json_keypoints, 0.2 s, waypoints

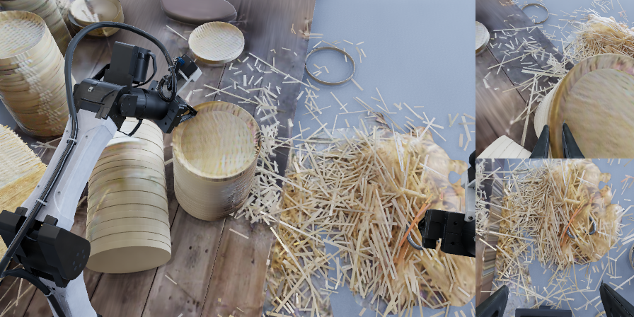R 273 -350 305, 48 2 -88, 2 -100 -1, 92. L 470 167 284, 49 -53 -69, -67 -74 9, 12. Camera -26 -19 954, 51 8 -86, 16 -99 0
{"right": {"points": [215.2, -352.7, 409.8, 271.7, -294.6, 305.2, 273.7, -406.3, 303.9]}, "left": {"points": [411.3, 230.5, 367.2, 459.7, 155.5, 285.5, 481.0, 178.9, 282.7]}}

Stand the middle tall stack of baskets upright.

{"right": {"points": [215.2, -352.7, 410.0, 271.8, -294.6, 305.4, 273.8, -406.3, 304.1]}, "left": {"points": [424.4, 233.6, 344.0, 469.5, 159.0, 261.0, 483.3, 173.2, 258.2]}}
